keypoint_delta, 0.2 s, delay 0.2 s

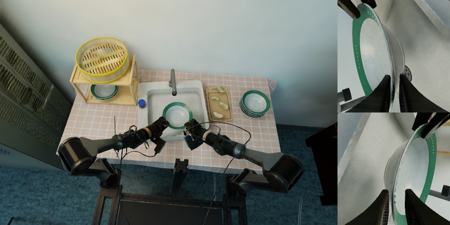R 105 885 384, -56 55 62, -38 -83 40, 17. L -1 890 396, 64 52 57, -40 85 -33, 8. Camera 1024, 1 89 46, 100 -1 0

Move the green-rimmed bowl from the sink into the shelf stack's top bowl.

R520485484502496504506504501 L492499495501492505494506500
